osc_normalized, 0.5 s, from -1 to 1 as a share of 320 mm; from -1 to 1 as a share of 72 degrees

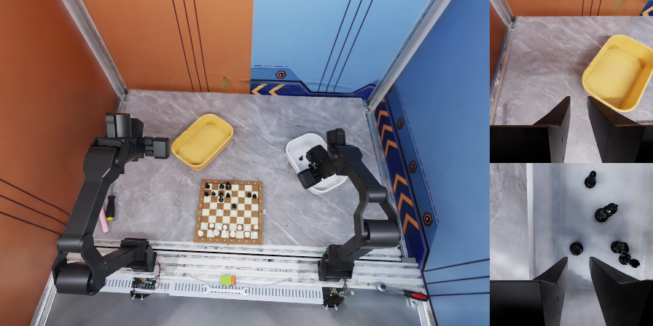R 329 -278 63, 22 13 -97, 51 -86 0, 22. L 327 304 235, 67 0 -75, 0 -100 0, 17. Camera -105 -19 940, 47 1 -88, 5 -100 1

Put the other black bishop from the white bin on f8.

[0.007, 0.005, -0.036, 0.000, 0.000, 0.001, 0.48, 0.000, 0.000, 0.000, 0.000, 0.000, 0.000, 0.60]
